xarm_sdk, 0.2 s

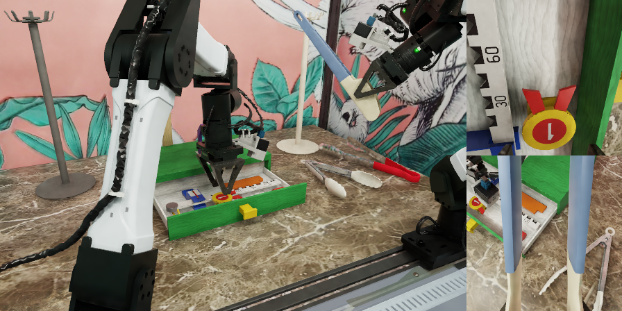R 226 -249 259, 52 49 -70, 61 -79 -10, 39. L 282 52 73, -13 0 -99, -99 -5 13, 53. Camera -320 291 410, 84 -37 -38, -40 -91 0
right.set_servo_cartesian([226.3, -248.7, 258.7, -172.0, -45.2, 32.1])
right.set_gripper_position(358)
left.set_servo_cartesian([281.6, 51.7, 73.4, 172.3, 0.2, -87.0])
left.set_gripper_position(481)

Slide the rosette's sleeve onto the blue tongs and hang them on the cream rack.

right.set_servo_cartesian([226.3, -248.5, 258.8, -172.0, -45.2, 32.1])
right.set_gripper_position(0)
left.set_servo_cartesian([282.1, 51.7, 73.0, 172.3, 0.2, -86.8])
left.set_gripper_position(482)
